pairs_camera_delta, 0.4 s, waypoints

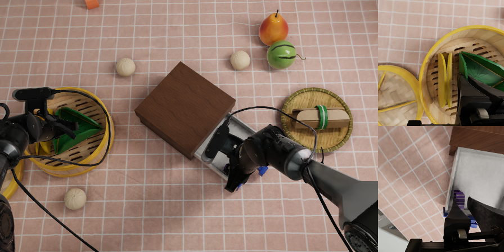R 110 99 926, -13 30 94, 49 -81 33, 28. L -328 1 963, -2 -2 100, 100 -6 2, 4. Camera 941, -2 -38 -93

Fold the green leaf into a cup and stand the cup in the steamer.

R: position x=+1 y=+4 z=+4 rotation rx=+0.1 ry=+0.0 rz=+0.1 grip=-6 | L: position x=+2 y=+3 z=+3 rotation rx=+0.2 ry=+0.3 rz=-1.0 grip=+14
